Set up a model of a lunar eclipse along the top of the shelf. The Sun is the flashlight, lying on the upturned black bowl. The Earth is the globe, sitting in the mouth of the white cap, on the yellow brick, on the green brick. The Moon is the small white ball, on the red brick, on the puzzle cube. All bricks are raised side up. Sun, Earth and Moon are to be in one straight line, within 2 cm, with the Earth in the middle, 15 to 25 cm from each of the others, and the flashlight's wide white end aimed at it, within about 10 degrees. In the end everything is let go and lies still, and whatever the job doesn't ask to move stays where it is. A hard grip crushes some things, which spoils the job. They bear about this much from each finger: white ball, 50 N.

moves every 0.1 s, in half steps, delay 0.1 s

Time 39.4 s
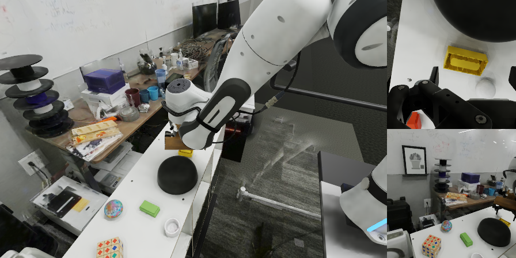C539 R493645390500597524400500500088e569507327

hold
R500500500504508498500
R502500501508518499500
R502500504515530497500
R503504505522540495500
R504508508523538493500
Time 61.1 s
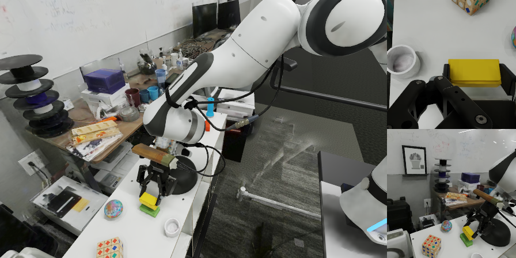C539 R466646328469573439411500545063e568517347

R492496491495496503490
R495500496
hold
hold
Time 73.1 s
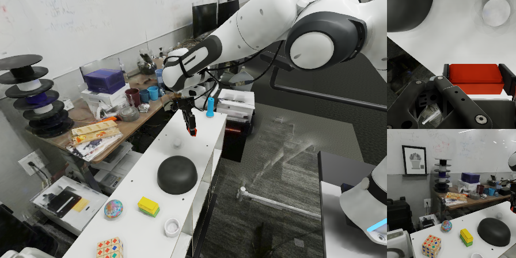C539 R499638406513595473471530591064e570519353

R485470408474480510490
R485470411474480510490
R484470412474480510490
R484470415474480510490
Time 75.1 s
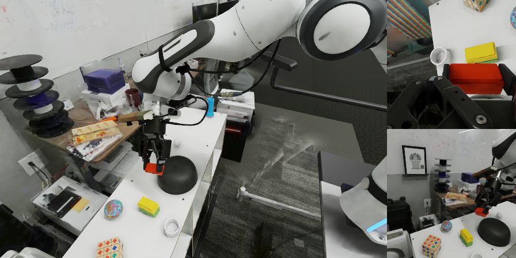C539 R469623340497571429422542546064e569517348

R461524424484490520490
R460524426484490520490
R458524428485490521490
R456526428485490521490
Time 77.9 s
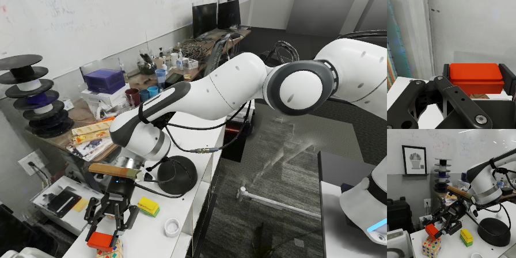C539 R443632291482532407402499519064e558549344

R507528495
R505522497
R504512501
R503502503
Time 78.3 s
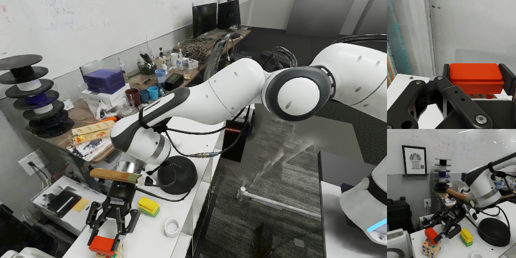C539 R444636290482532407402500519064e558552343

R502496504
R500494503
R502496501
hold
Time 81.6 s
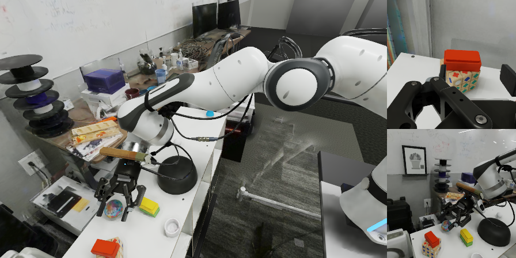C539 R445631308482539410402493516070e560547349

R570468585538480523500
R570478588539480522500
R569488592539480522500
R566496593541478523500
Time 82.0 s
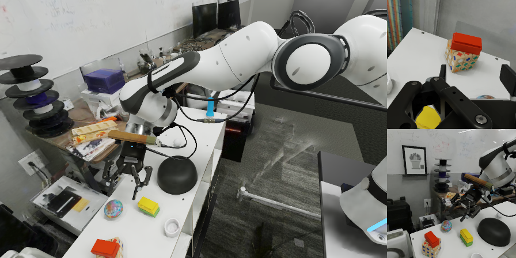C539 R450626321486552416402481505070e563536351

R565500591541478523500
R562500592541476523500
R562500592539476522500
R562500592539474522500
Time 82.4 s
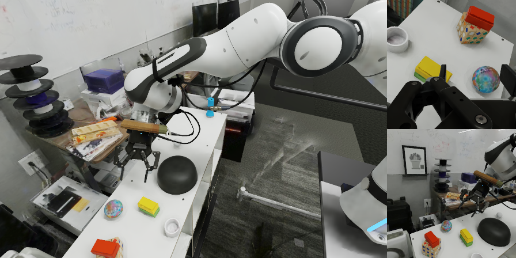C539 R456626337488567427405471488070e566528352

R562500592539474522500
R562500592538472520500
R562502592537470517500
R562506592537468515500
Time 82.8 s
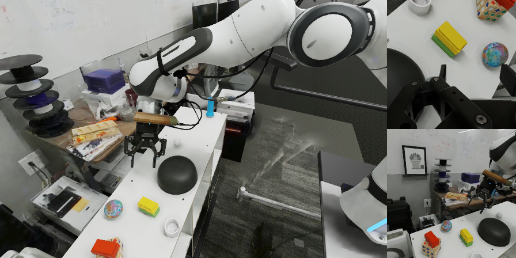C539 R461627351490578439410466471070e568523353

R562510592537468515500
R559516589536466513500
R559520589534466512500
R557522588534464509500
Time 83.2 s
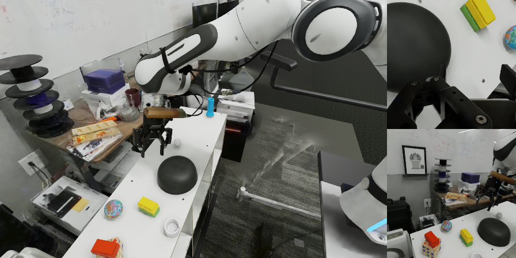C539 R466629364494587450417468455070e570520353

R556526587532464508500
R554526585532464508500
R551528586532462508500
R551528586533462507500
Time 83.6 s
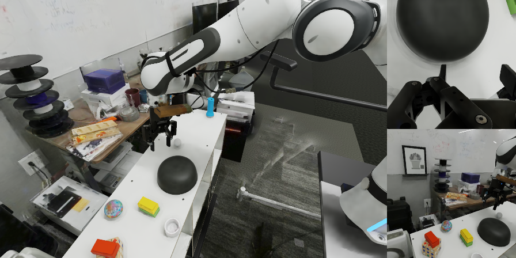C539 R472634380498594465427475437070e570520354

R550528584533462507500
R550530582532462505500
R548528578530462504500
R540520556523470503500
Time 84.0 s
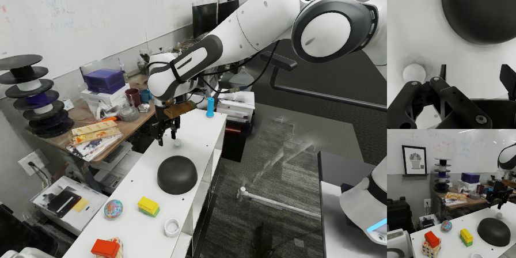C539 R476638392501598479437484424070e571520354

R536518547520472504500
R533518542519474505500
R534518541517476504500
R533516535515478504500
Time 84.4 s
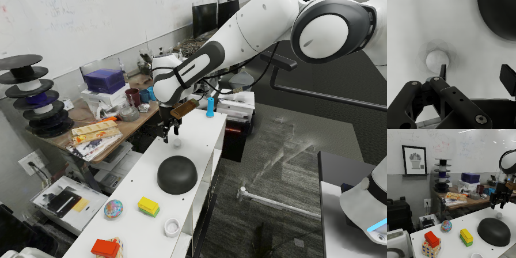C539 R479641401501599490446492416070e571520355

R529510524510482503500
R526508519510482503500
R526506516509484502500
R526506516509484502500
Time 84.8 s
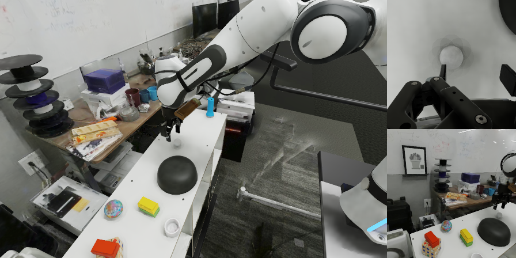C539 R481642405501600494449495414070e571520355

R526506516509484502500
R526508516509484502500
R526508516509484502500
R524506509506486502500
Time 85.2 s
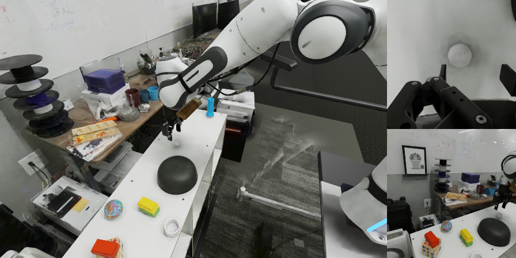C539 R482643408501600498453498412070e571520355

R520504504504488501500
R520504501504490501500
R518502500504490501500
R518502500503490503500
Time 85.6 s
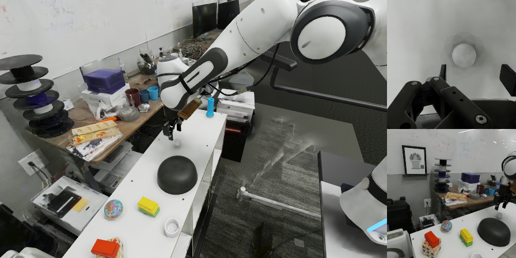C539 R482643409501600499454499411070e571520355

R520502498503492503500
R521502496502494501500
R521500494
R518498491
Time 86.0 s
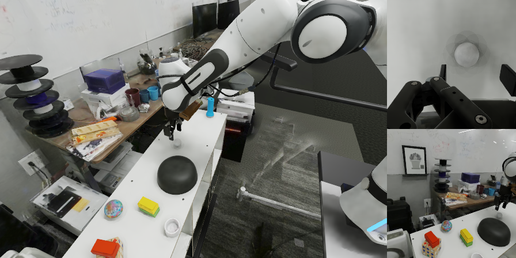C539 R483644409499600500456500410070e571519355

R512498492
R507498495
hold
hold
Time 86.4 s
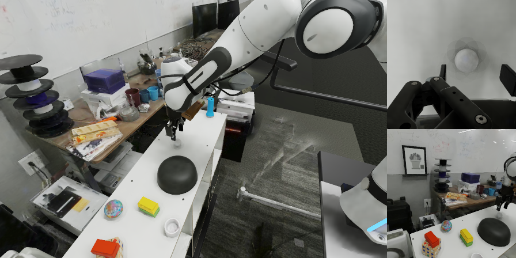C539 R485643408500600500457500410070e572517354

R496504502
R496504502
R496504502
R496504502
R496504502
R496504502
R496504502
R496504502
R493526505
R492548509
R491564511
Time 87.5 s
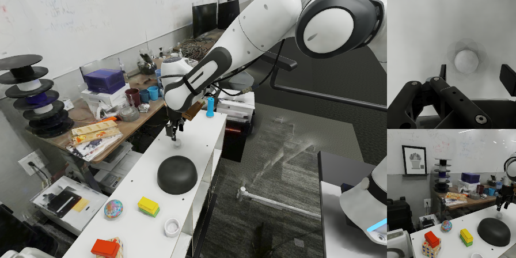C539 R485644408500600500457500410070e572518354

R491572511
R488560511
R488546511
R488524511
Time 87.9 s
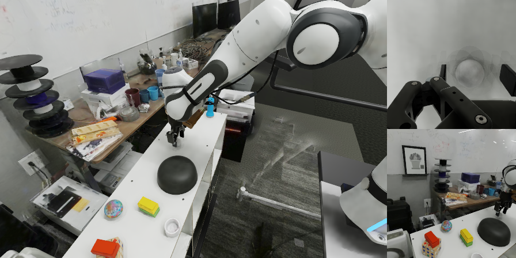C539 R486654408500600500457500410070e570523356

R488510511
R490502510
R490498510
R492500509500500500489
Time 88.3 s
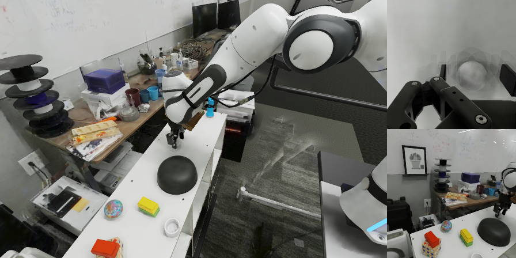C539 R485656409500600500457500410070e569525356

R494502508498500499489
R496504505498500499477
R499504502498500499487
R501502498498500499480
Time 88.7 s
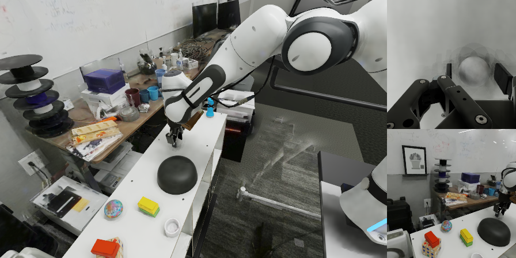C539 R484656410499600501457500410047e569526356

R503500497498500499490
R503498497498500499477
R501498496498500499485
R499474494498500499486
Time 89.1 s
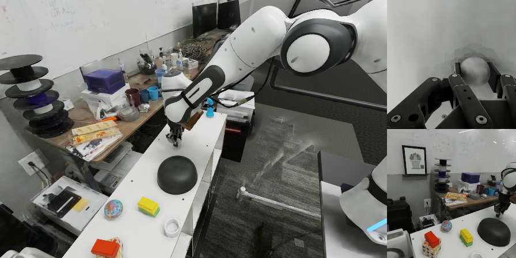C539 R484656410500600500457500410037e569527357

R498450493500500500486
R493430477
R491416457
R491416436
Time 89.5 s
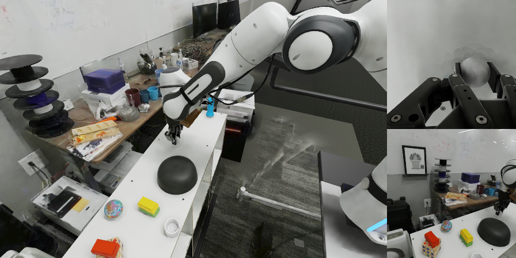C539 R482652409499600500458500409037e569525356

R493420422
R498432411
R500440408
R500450405
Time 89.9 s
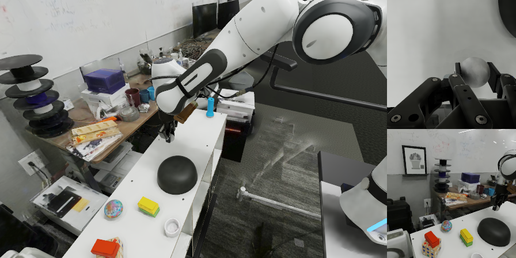C539 R476640398499600499459499409037e570518350

R500456405
R500464405503506497490
R499470406503506497490
R497476405
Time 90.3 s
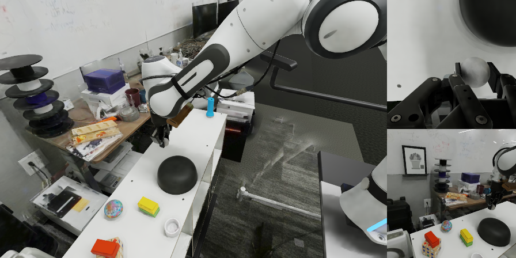C539 R472635385499600499459499409037e569514345

R497480405
R496482407
R496482407
R495482408
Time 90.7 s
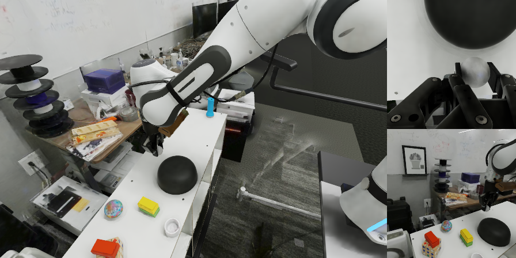C539 R468634373499600499459499409037e568513340

R495482408
R495482408
R492482408
R491482410
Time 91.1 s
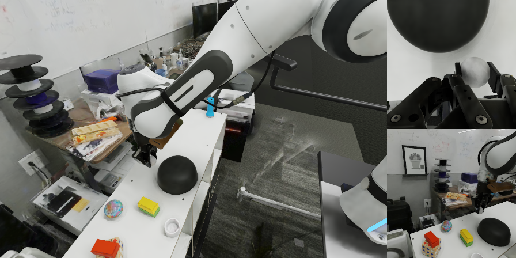C539 R464633357500600499459499409037e567512334

R488480413
R485480413
R481480415
R480482414
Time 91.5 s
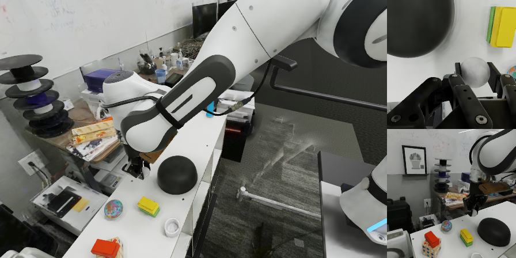C539 R460631343500600499459499409037e566512329

R477486414
R474490415
R471494415
R468498415
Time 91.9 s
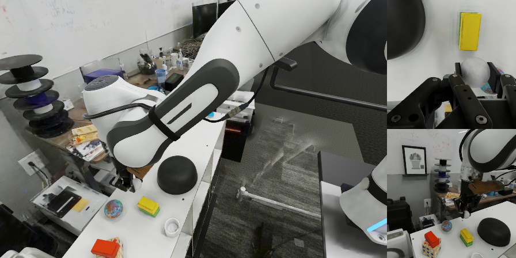C539 R457629331500600499459499409037e565512324

R467500414
R466502415
R464504414
R464506414
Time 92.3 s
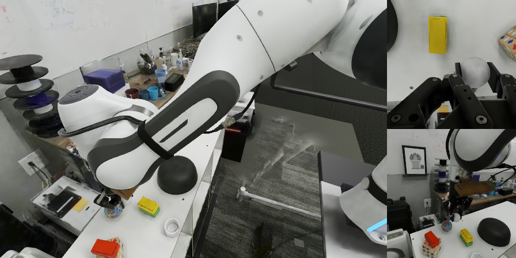C539 R453628317500600499459499409037e563515319

R464508417
R471508440
R473510447
R475512454
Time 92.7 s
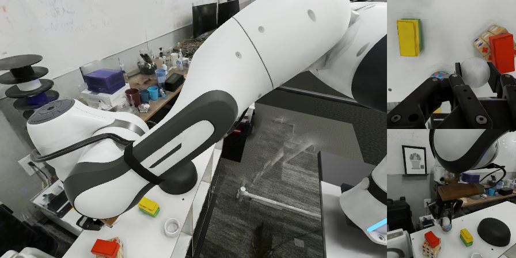C539 R449628305500600499459499409037e561521314

R478510457
R480510458
R483508463
R484508469
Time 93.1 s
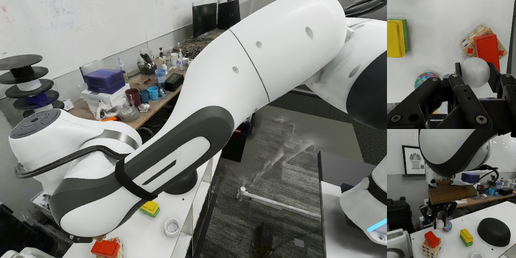C539 R447629300501600499459499409037e559524312

R487506474
R489506476
R489506476
R490506474
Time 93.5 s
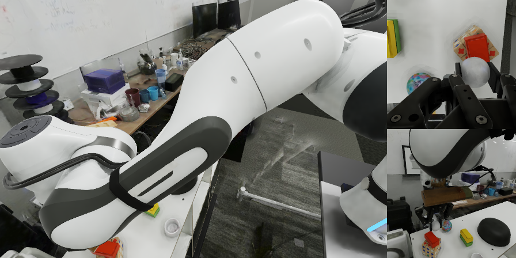C539 R445630296501600499459499409037e558527310

R492506478
R494506482
R496504489
R498502490
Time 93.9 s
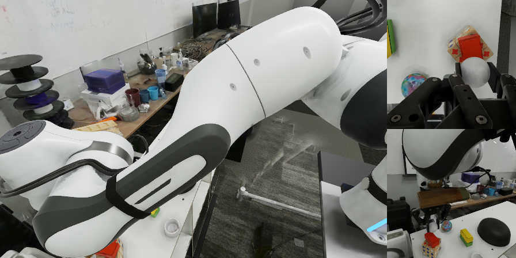C539 R444630294500600499459499409037e558529309

R498502493
R499502492
R501502493
R501502496
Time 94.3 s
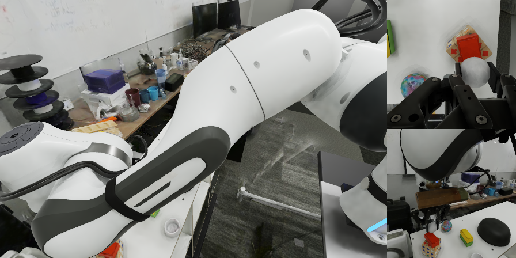C539 R444631293500600500458500409037e558529309

hold
hold
R499500504
R499500504
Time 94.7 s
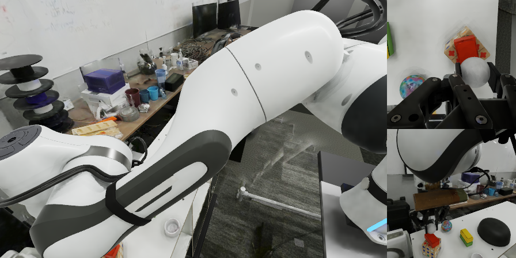C539 R444631293500600500457500410037e558530309

hold
hold
hold
hold
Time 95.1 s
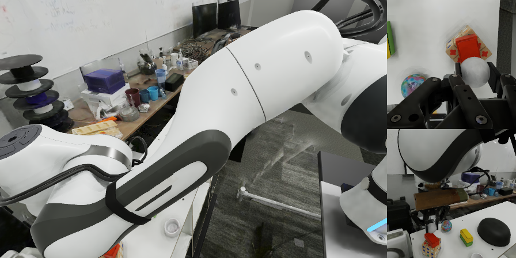C539 R444631293500600501457501410037e558530309

hold
R498510499
R497518497
R497526497
R496530499
R494522498
R493514499
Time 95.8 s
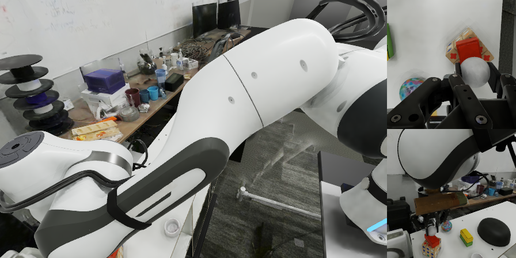C539 R445634293501600501457501410037e557531308

R491506498
R491500498
R491500498
R493500499
